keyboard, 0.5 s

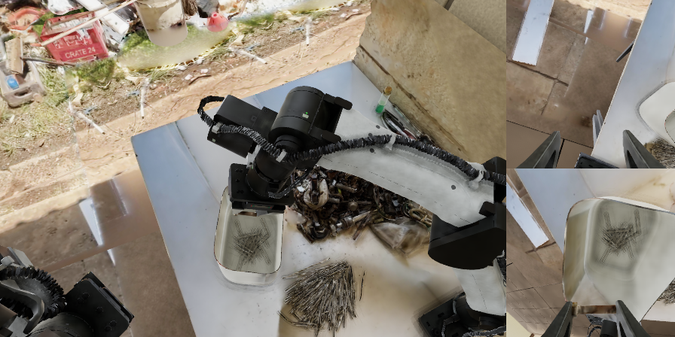R -10 514 222, -29 95 -8, 96 29 4, 41. L -206 404 34, -34 89 32, 68 0 73, 60. Camera 713, 0 86 51, 100 0 0

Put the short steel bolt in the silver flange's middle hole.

R> d10 f2 w51 i6 q6 j1 x41
